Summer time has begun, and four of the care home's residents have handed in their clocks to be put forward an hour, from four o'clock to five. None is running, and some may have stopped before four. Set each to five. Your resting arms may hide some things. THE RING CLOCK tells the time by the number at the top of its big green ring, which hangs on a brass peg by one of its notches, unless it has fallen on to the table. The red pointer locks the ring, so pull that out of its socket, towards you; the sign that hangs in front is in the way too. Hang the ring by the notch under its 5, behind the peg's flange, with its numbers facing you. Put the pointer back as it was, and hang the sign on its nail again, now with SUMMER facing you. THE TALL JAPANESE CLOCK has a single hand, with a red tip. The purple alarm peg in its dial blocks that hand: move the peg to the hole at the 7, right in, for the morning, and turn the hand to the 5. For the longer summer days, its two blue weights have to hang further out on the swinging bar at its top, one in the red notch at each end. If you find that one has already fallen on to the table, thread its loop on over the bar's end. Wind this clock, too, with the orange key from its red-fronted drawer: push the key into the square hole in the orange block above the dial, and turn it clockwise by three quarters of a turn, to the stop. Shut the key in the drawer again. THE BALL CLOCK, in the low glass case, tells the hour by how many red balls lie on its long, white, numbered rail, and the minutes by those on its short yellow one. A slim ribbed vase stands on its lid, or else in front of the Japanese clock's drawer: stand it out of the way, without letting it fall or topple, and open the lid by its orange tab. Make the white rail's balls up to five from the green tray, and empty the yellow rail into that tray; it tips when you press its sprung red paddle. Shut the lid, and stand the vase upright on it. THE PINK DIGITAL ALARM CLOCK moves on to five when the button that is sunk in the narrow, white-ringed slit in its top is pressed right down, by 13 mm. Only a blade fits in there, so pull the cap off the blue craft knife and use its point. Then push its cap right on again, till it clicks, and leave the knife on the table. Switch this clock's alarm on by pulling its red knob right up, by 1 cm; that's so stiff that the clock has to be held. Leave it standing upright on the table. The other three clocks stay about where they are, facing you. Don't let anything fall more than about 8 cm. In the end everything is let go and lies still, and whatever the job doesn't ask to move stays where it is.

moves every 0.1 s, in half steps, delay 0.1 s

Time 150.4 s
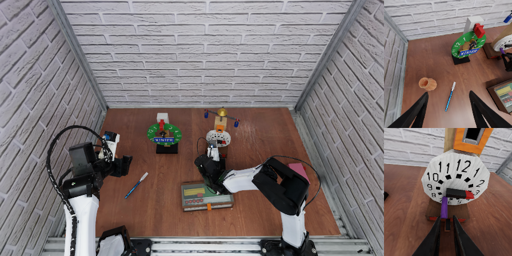C552 R527705375514537592597479494022 L434666345517563576598498479073

R501464496508480448500
R501464496508480448500
R500464497508482448500
R497464498507482449500
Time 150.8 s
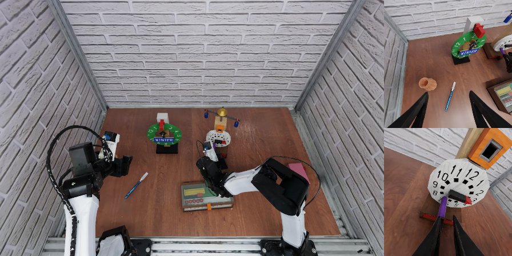C552 R528704375515532593588452502022 L434666345517563576598498479073

R496466499505482448500
R497470498505482448500
R495472496505484445500
R497474495505484445500
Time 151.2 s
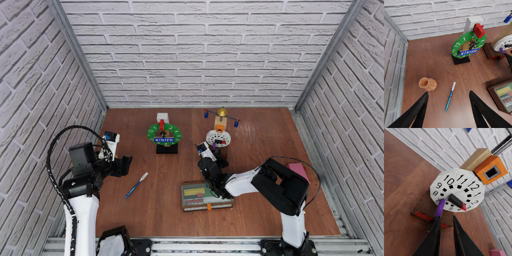C552 R529702375516527595571430508022 L434666345517563576598498479073

R495476496505484445500
R497482495503486444500
R497484495502486443500
R497486495502488443500
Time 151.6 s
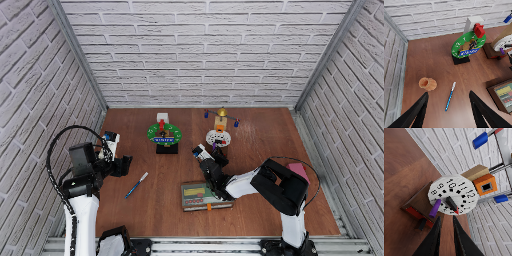C552 R529699375517522596549413511022 L434666345517563576598498479073

R497486495502488443500
R497488495501488444500
R497488495501490444500
R497488500502490453500
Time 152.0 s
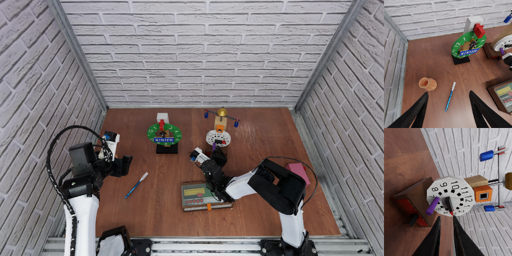C552 R530698374519517597522403513022 L434666345517563576598498479073

R497490508501492463500
R497492510501492473500
R497494508501494483500
R493492505501494493500
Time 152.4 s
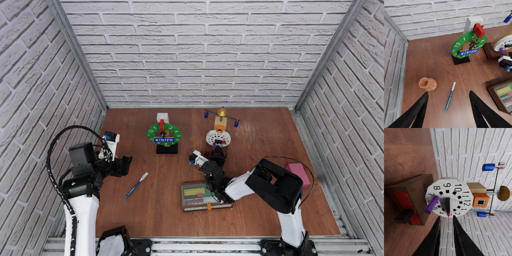C552 R530698375519514597504401514022 L434666345517563576598498479073

R496492505
R496494505
R496494505
R495494503
